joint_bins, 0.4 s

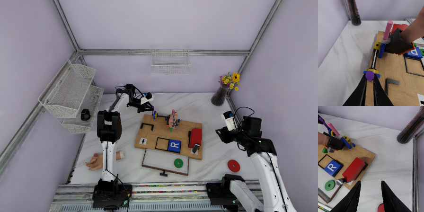R joints -9 49 51 -49 -20 -19, 254 -283 218, 68 23 -70, 31 -95 0, 41. L joints -7 132 115 -59 58 74, 467 100 146, 2 -86 -51, -100 -2 0, 15. Camera -119 71 883, 63 -2 -77, -2 -100 1

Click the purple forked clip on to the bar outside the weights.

128 128 128 128 128 128 112 128 127 127 128 128 128 0
